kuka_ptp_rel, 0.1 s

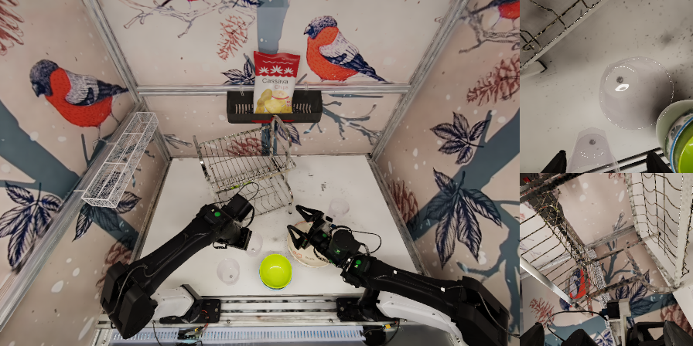R joints 52 57 19 34 11 112, 242 -57 226, 76 64 -8, -30 24 -92, 90. L joints -40 74 61 -64 1 -23, 196 141 148, 16 -15 -98, -29 -95 10, 60. Camera -111 62 898, 64 0 -77, -1 -100 -1

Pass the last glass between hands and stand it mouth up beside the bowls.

R: GRIP(90.0)
L: PTP_REL {A1 0.09, A2 0.04, A3 0.01, A4 -0.01, A5 0.02, A6 0.08}
L: GRIP(60.3)
